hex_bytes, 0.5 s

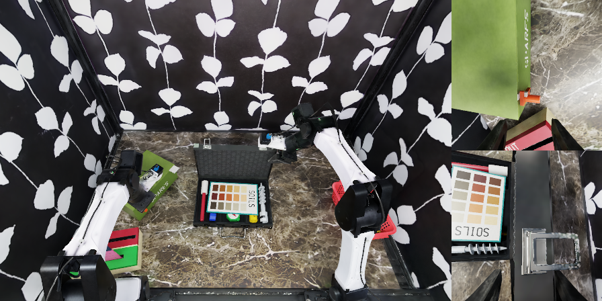R 174 690 557, -55 81 22, 3 -24 97, 51. L -280 743 396, -11 95 28, 83 24 -50, 48. Camera 893, 1 77 64, 100 -1 0

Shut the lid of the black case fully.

8036A878E53E6B16FF7DF85C7F976282984E8193A5
